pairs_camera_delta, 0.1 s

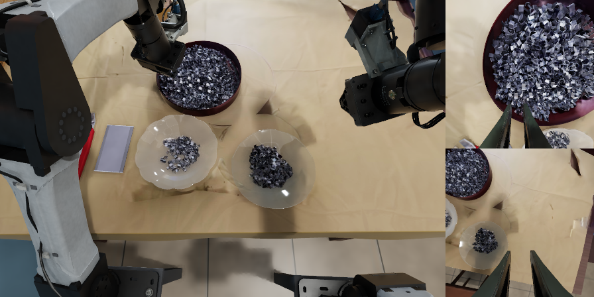R 216 -80 419, -4 -8 100, 96 -29 2, 31. L -128 -182 615, 9 26 96, 93 34 -17, 19. Camera 549, -2 -40 -92

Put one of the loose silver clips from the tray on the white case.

R: position x=+0 y=+0 z=+0 grip=+1 | L: position x=-1 y=+1 z=+3 rotation rx=+0.2 ry=-0.3 rz=-0.4 grip=-1
